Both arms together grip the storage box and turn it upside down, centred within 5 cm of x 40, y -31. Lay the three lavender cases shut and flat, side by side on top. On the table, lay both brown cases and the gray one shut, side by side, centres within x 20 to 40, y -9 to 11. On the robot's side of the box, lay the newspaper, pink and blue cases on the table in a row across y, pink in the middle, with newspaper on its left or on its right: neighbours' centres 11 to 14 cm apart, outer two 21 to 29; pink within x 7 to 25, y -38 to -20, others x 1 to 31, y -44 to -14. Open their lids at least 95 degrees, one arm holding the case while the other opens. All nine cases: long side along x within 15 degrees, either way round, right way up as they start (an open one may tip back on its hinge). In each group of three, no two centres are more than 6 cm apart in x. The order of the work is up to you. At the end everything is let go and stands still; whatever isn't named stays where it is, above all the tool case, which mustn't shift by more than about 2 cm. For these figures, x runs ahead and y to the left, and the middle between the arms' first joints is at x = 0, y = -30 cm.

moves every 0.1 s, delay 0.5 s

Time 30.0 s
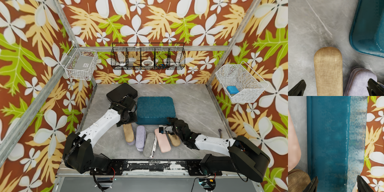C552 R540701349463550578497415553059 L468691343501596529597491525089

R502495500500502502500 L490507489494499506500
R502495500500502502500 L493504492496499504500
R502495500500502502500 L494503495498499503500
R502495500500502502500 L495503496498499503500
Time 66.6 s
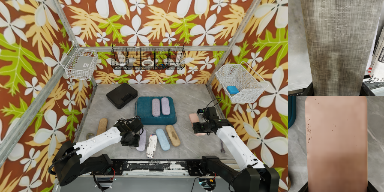C552 R589697334500593538600498504067 L478703310513599507599487488056

R496494510504499503490 L462505524503500503490
R496495509504499503490 L470504520503502503490
R496494509504499503490 L470505521503503503490
R496495509504499503490 L468507523503503504490
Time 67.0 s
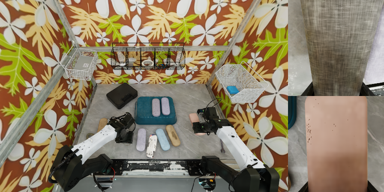C552 R589696334500592539600498504067 L466705315510599508599490493056

R496495509504499503490 L461509526503501504490
R496494509504499503490 L469507523503502504490
R496495509504499503490 L472508523504503503490
R496495509504499503490 L476508522504503503490
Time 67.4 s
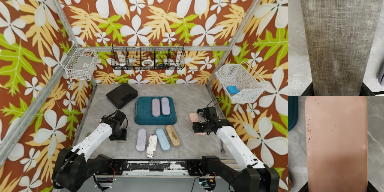C552 R589696335500592539600498504067 L456706320507599509600493498056

R496495509504499502490 L475508523504502503490
R496495509504499502490 L478507521504502503490
R497495509504499502490 L484504519504503503490
R497495509504500502490 L488506517504503502490
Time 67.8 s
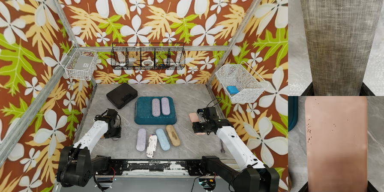C552 R589696335500592539600499504067 L446708324504600508600495503056

R497495509504499502490 L491507516504503502490
R497495508504499502490 L491509515504502502490
R498495508504500502490 L492510513503501502490
R497495508504499502490 L492509511503501501490
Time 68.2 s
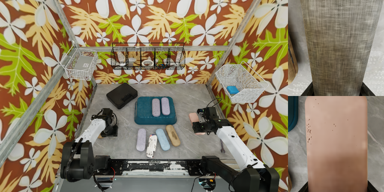C552 R589696335500592539600499504067 L439711327503600508600497504056

R497495508504499502490 L493510511503501501490
R497495508504499502490 L494510510503501501490
R497495508504499502490 L496508510503501501490
R497495508504499502490 L496506509503501501490
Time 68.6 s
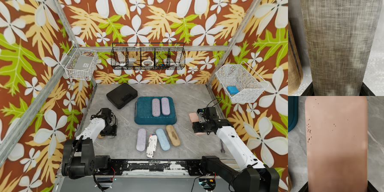C552 R589696335500592539600499504067 L437713329502600510600498503056

R497495508503499502490 L496503510503501501490
R497496506502499502490 L496502509503501501490
R498497504 L496502509
R499497504 L496502508
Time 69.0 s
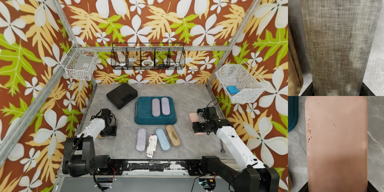C552 R589696335500592540600499504067 L436715330501600510600498503056

R499497503 L496502508
R500497503 L496502508
R500497503 L496502508
R500497503 L496502508
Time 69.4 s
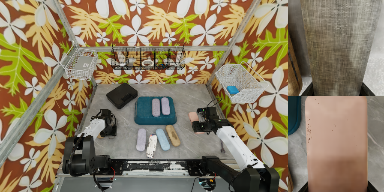C552 R588696336498591541600500505067 L436716330501599510600498503056

R500497503 L497502507
R500497503 L498501505
R500497503 L498501504
R500497503 L498501504
R499497503 L499501504
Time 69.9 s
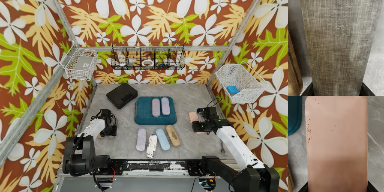C552 R588696336498591541600500505067 L436716330501599511600498503056

R500497503 L499501504
R500499502 L499501504
L498501504
L498501504
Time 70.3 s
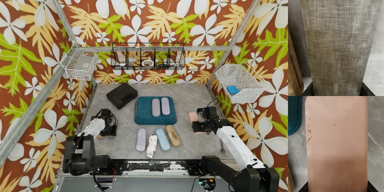C552 R588696336497591541600500505067 L435716331501599511600498502056

L499501504
L499499504501500501514
L499497504
L499494503500500501513
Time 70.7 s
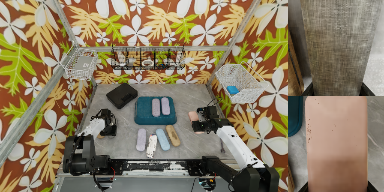C552 R588695337497591542600501505067 L435716331501599512600498502056

L499491501
L500478501500500500506
L500467501500500500505
L501455500
L501450497
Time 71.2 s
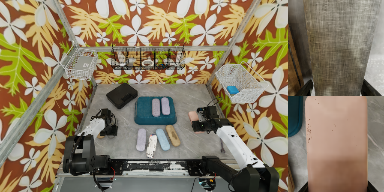C552 R588695337497591542600501505067 L435716332501599512600499502069

L512459492499501500500
L523470486498501500500
L536484483499501499500
L542491484500500499500
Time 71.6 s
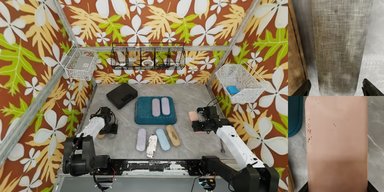C552 R588695337497591542600501505067 L435711334500599514600499502074

L543494488503498499500
L528497490502495500500
L526500491502494500500
L529502493503494500500
